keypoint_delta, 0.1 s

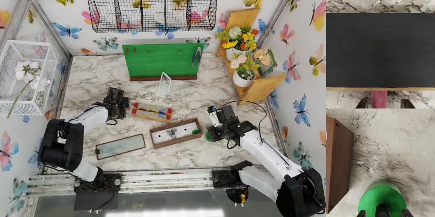R 236 843 308, -12 94 33, 93 -1 36, 38. L -237 876 423, -7 91 40, 99 0 16, 34. Camera 901, 0 89 45, 100 0 0

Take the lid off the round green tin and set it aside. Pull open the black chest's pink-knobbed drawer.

R501510498503502495495503493 L499507499503499502494498499
